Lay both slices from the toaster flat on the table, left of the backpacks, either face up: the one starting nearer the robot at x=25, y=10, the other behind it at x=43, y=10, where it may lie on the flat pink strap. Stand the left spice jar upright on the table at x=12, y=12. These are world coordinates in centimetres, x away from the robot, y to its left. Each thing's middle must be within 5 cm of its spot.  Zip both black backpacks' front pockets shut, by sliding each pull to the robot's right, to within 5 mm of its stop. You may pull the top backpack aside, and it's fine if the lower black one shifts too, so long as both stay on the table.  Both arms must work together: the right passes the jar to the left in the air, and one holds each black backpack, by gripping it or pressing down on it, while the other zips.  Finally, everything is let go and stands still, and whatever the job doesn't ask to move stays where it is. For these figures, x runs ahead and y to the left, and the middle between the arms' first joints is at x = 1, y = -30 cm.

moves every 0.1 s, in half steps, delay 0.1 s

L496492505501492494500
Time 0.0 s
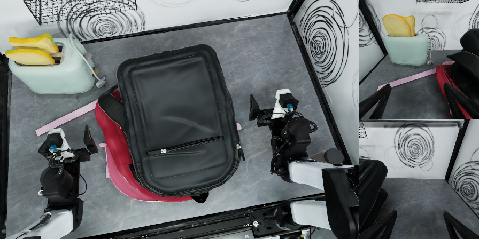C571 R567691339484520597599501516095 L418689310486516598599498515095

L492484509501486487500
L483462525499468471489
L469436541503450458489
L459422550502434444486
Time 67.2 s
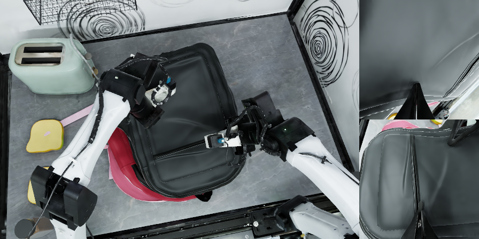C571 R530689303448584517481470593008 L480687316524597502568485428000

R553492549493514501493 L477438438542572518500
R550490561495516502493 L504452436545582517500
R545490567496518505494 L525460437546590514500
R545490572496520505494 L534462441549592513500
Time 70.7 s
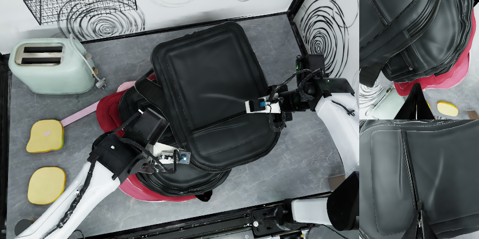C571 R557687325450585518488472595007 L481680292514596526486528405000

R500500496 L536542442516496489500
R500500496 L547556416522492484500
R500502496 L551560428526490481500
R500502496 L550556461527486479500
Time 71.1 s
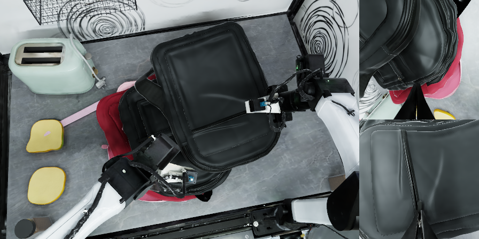C571 R557687325450584518488472595007 L487689280518594528483531407000

L539556506523482482500
L527560527517482486500
L519556532513486490500
L511556524509490493500
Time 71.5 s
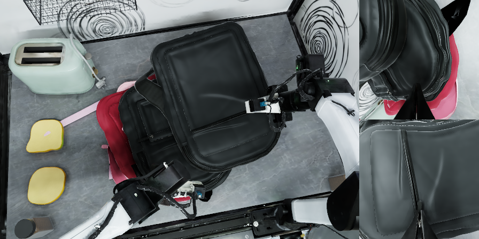C571 R557687325450584518488472595007 L494699277523590536487539409000

L501548513506492496500
L494540508506494496500
L493528506505494498500
L489524504503494499500
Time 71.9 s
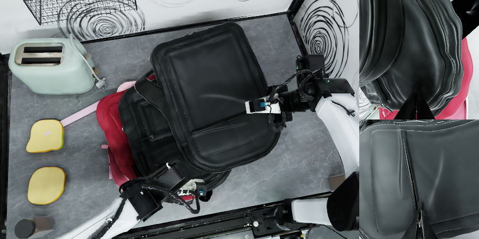C571 R557687324450585518488472595007 L495705279525589538489542410000

L488522502502494501500
L487522501501494503500
L485522500501494503500
L485522500500494504500
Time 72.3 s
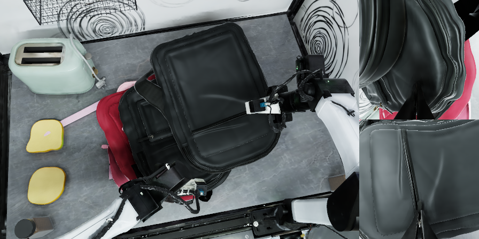C571 R557687324450585518487472595007 L496706279526588539490543410000

L483522499498494504500
L484522497498494504500
L484520497498494504500
L484518497498494506500
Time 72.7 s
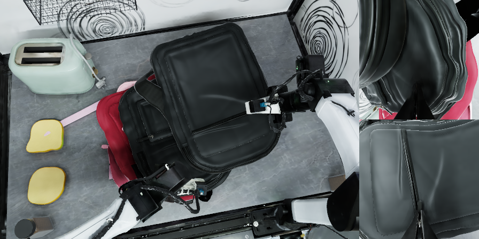C571 R557687324450585518487472595007 L496706279527588540491544410000

L484518497498496506500
L482518496498496506500
L482518496498496506500
L482518496498496506500
L482518496498496506500
L483518495498496506500
L483516495498496506500
L483516495497496507500
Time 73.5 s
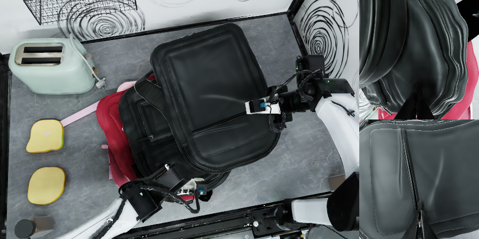C571 R557687324450585518487473595007 L496706279527587540492544410000

L482516496497496507500
R501500503 L483518495497496507500
L483520495497496507500
R513504516499502497494 L483524495497496507500
R523510532 L483528493497498507500
R537514551498504495494 L483528493497498507500
R547520568497506492494 L483530493497498507500
R552522575498508490494 L482530492497498507500
R554522576498508488494 L482530490497498507500
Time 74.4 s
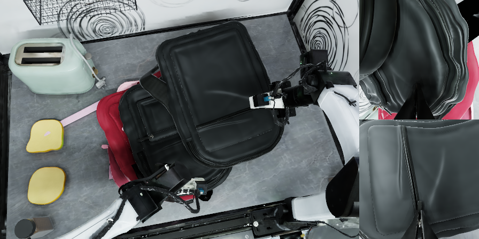C571 R562689329451586517488475596007 L496706280527587541493545411000

R555522574499508487494 L481530489496498509500
R556522572499508487494 L481530489494498508500
R557524569498508488494 L479530489493498510500
R560524563498508490494 L480530487493498510500
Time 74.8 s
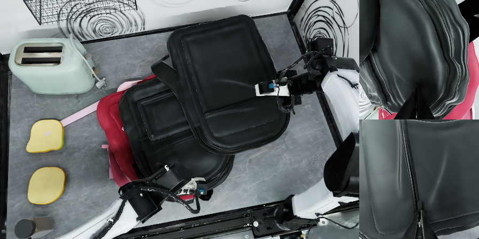C571 R569691339455588517490476596007 L497706280528586542493546411000

R563526556498506490494 L480530487493498510500
R564526548497506492494 L480530487493498510500
R567526538496506494494 L480530487493498510500
R568530529496506494494 L480530487493498510500
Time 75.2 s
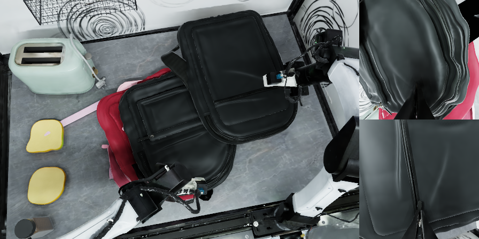C571 R577693347458589520490474596006 L497706280528586542493546411000

R570532524493506495494 L479530489493498510500
R569532521493504497494 L480530487493498510500
R566534520490502498494 L480530487493498510500
R565536517490502498494 L480530487493498510500
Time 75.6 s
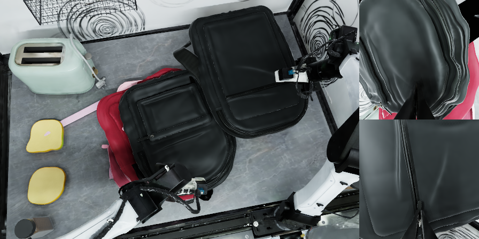C571 R587694352459589522490472595006 L497706280528586543493546411000

R554536511487504499506 L480530487492498509500
R544536504487504501500 L480530487492498509500
R526534496485504500524 L480530487492498509500
R513530490484504502524 L480530487492498509500
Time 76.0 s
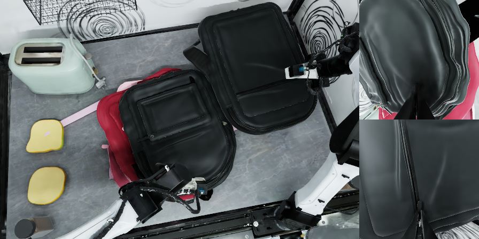C571 R595695355460589524490470595010 L497706280528586543493546411000

R506530487484504502515 L480530487492498509500
R504532486484506502500 L480530487493498510500
R504532486484506502500 L480530487493498510500
R504532486484506502500 L480530487492498509500
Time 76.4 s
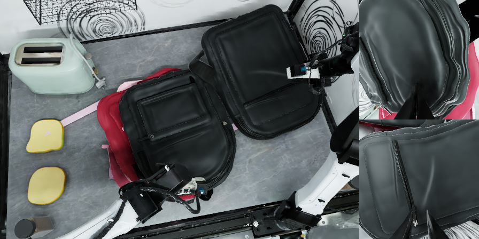C571 R595695355460589524489470595029 L497706280528586543493546412000

R506526487485506500500 L480530487492498509500
R509514489486506496500 L480530487492500509500
R518474488491508485500 L480530487492498509500
R528438486493510475500 L480530487493498510500
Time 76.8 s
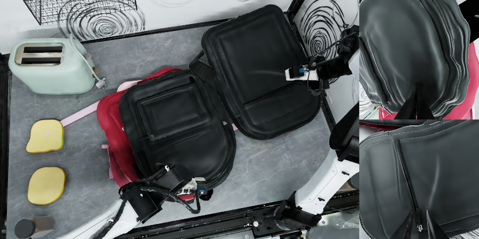C571 R596698354460590519490475596029 L497706280528586543493546412000

R531424483493510471500 L479530489493498510500
R529418478494510469500 L480530487492498509500
R523428477496508474500 L480530487492500509500
R514440478498506480500 L480530487492500509500
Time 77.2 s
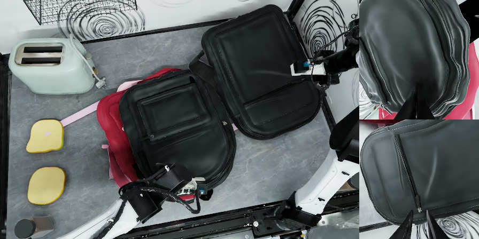C571 R601690354472594518492479597029 L497706280528586543493546412000

R505456483499504487500 L480530487493498510500
R501466487500504491500 L479530489493498510500
R500470491503502493500 L479530489493498510500
R500470496505502493500 L480530487492500509500
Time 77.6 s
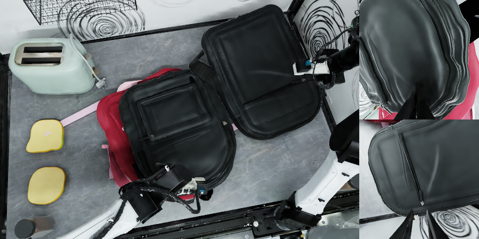C571 R602687351477596515492482598029 L497706280528586543494546412000

R499472497505502493500 L480530487492500509500
R497472497504502495500 L480530487492500509500
R496474498506500496500 L479530489493498510500
R498480499 L477530488493498510500
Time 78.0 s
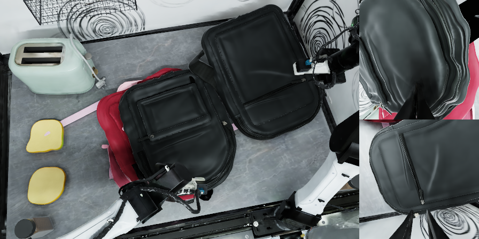C571 R602685351478596516492482598029 L497706280528586543494546412000

R502490501 L479530489493498510500
L480530487492500509500
R501506503 L480530487492500509500
R501506503 L480530487492498509500
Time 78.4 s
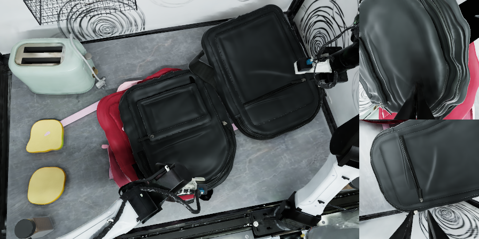C571 R602683351479596518492480598029 L497706280528586543494546412000

R501506503 L479530489493498510500
R501506503 L477530488493498510500
R501506503 L479530489492498509500
R501506503 L480530487492500509500
R501506503 L480530487492500509500
R501506503 L479530489493498510500
R501506503 L477530488493498510500
R485502495 L479530489493498510500
R470500489496498498500 L480530487492500509500
R429494472494492498500 L480530487492500509500
R397480455495488496500 L479530489492500509500
R371464442496486494500 L479530489493498510500
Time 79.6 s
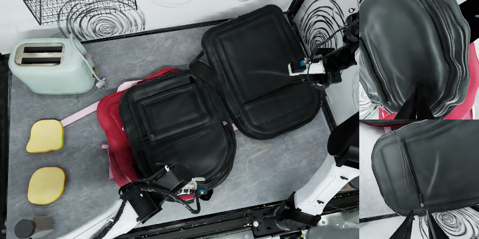C571 R596685349479597514489483598029 L497706280528586543494546412000

R365454439499488493500 L479530489493498510500
R365458439497490492500 L479530489493498510500
R369470435495492491500 L479530489492500509500
R371476431491492492500 L479530489492500509500
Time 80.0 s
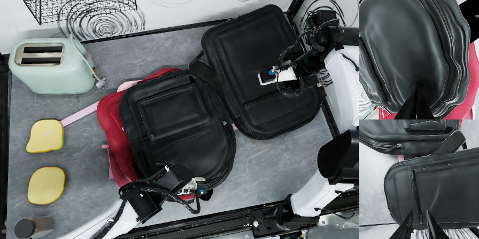C571 R572678342481597512477483596029 L497706280528586543494546412000

R372480427489494491500 L479530489492500509500
R375484431491498492500 L479530489493498510500
R376488433491500492500 L479530489493498510500
R377496438492506494500 L479530489493498510500
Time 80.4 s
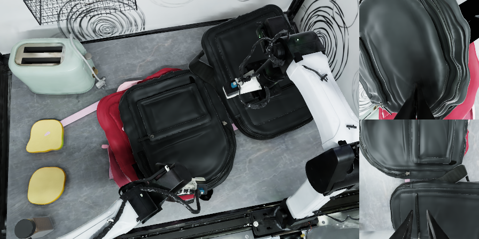C571 R547677332483598506467489594029 L497706280528586543494546412000

R377504442492508494500 L479530489492500509500
R374520450491512496500 L480530487492500509500
R372536453489516495500 L479530489492498509500
R370548457489518495500 L479530489493498510500
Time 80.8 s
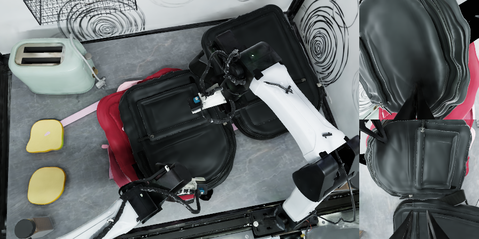C571 R525677322485599502464492593029 L497706280528586543494546412000

R366548462491518496500 L479530489493498510500
R365542465492518499500 L479530489493498510500
R364540467494518499500 L479530489492500509500
R376540468494516499500 L479530489492500509500
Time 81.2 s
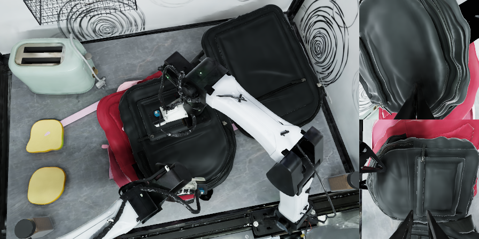C571 R502684314487599498466498594029 L497706280528586543494546412000

R389542469494514498500 L479530489492500509500
R414542478494512498500 L479530489493498510500
R433540484495510496500 L479530489493498510500
R459532489495508496500 L479530489493498510500
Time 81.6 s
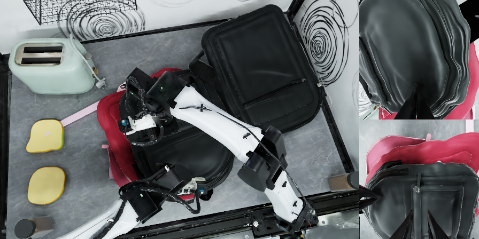C571 R483690310486599497469499595029 L497706280528586543494546412000

R473524493495508496500 L479530489492500509500
R491516496497506497500 L479530489492500509500
R497510497 L480530487492500509500
R500510496 L479530489493498510500
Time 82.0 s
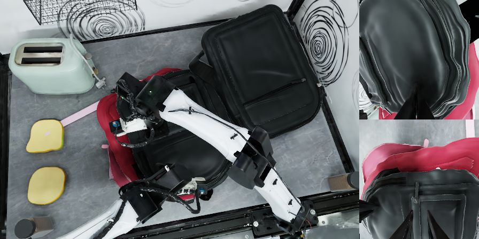C571 R478693309486599496472500596029 L497706280528586543494546412000

R500510496 L479530489493498510500
R502510496 L479530489493498510500
R502510496 L479530489492500509500
R502510496 L479530489492500509500
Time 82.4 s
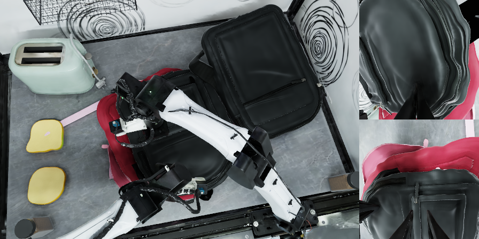C571 R478693309486599496473500596029 L497706280528586543494546412000

R502510496 L480530487492500509500
R501510498 L479530489493498510500
R503508499 L479530489493498510500
R503508499 L479530489493498512500
L479530489492500509500
L479530489492500509500
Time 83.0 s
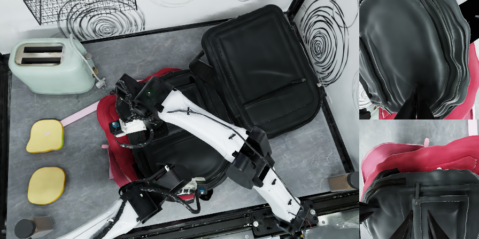C571 R478694309487599496473501596029 L497706280528586543494546412000

L480530487492500509500
L479530489493498512500
L479530489493498510500
L479530489493498510500
L480530487492500509500
L479530489492500509500
R494500499 L480530487492500509500
R491502496 L479530489493498512500
R478512490 L479530489493498512500
R467520486 L479530489493498510500
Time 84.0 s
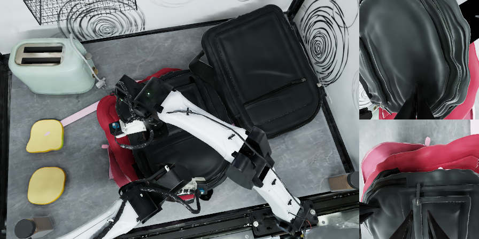C571 R478694308488599495473501596029 L497706280528586543494546412000

R459528484 L480530487492500509500
R454528486 L480530487492500509500
R463524495 L480530487492500509500
R472520503504502506500 L479530489493498512500
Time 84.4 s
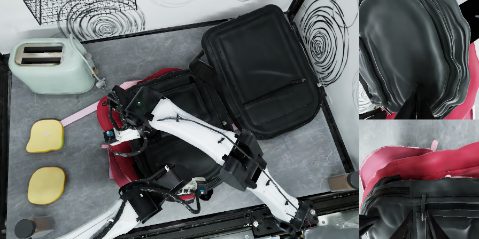C571 R474700304490599494472503596029 L497706280528586543494546412000

R483518510504502506500 L479530489493498512500
R489524510 L479530489493498510500
R492520508 L479530489492500509500
R494516508 L480530487492500509500
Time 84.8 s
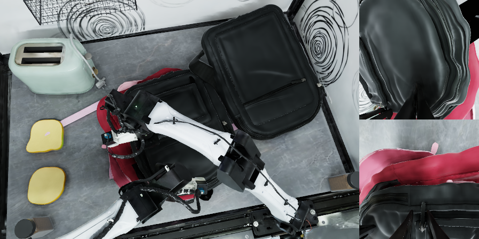C571 R472702304489599495472502596029 L497706280528586543494546412000

R495516507 L480530487492500509500
R495514507 L479530489493498512500
R495514507 L479530489493498512500
R495514507 L479530489493498510500
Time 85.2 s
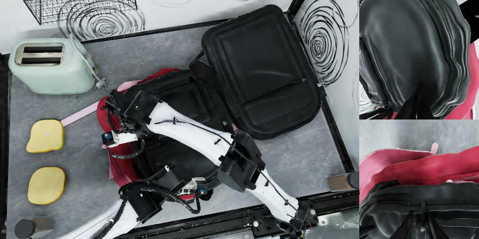C571 R472702304489599495472502596029 L497706280528586543494546412000

R495514507 L480530487492500509500
R495514507 L480530487492500509500
R495514507 L480530487492500509500
R495514507 L479530489493498512500
R495514507 L479530489493498512500
R495514507 L479530489493498510500
R495514507 L480530487492500509500
R495514507 L480530487492500509500
R495514507 L480530487492500509500
R495512507 L479530489493498510500
R496508505 L479530489493498512500
R498502504 L479530489493498512500
R498496504 L480530487492500509500
R498498504500502500471 L480528487492500509500
R498498504500502500471 L480530487492500509500
R501498494496500500487 L479530489493498512500
R501500492496498498494 L477530488491498511500
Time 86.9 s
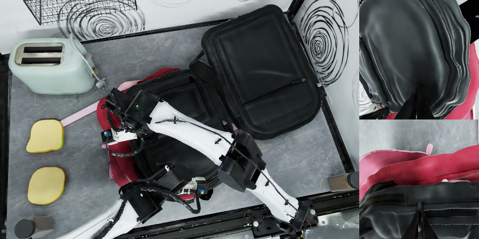C571 R471702305487599497474499597007 L497706280528586543494547412000

R501500492496498498494 L478530486491498511500
R501500492496498498494 L478530486491500511500
R501498492 L478530486491500511500
R501498492 L478530486491500511500
R501500492 L478530486491498511500
R501500492 L478530486491498511500
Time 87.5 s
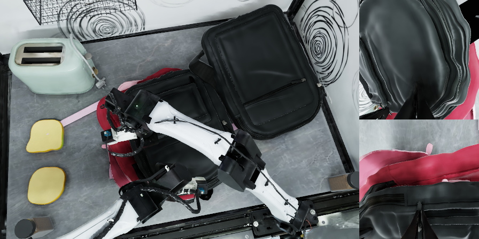C571 R471702305488599497474500597007 L497706280528586543494547412000

R501498492 L477530488491498511500
R501498492 L478530486491500511500
R501498492 L478530486491500511500
R501500492 L478530486491498511500
R501500492 L478530486491498511500
R501500492 L478530486491500511500
R501500492 L477530488491498511500
R501500494 L478530486491500511500
R501500494 L478530486491500511500
R502498494496498505494 L478530486491498511500
R504496495494498508494 L478530486491498511500
R510494498491498520494 L477530488491498511500
R513492499486498531494 L478530486491500511500
R518488504483496539494 L478530486491500511500
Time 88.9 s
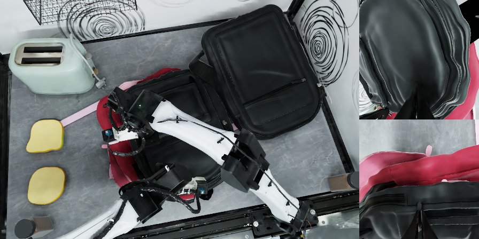C571 R472702305482598496474500597007 L497706281528586543494547412000

R516486503482496542494 L478530486491498511500
R516486503482496542494 L477530488491498511500
R517484505484496541494 L475530487491498511500
R523486508487496534494 L476530485491498511500
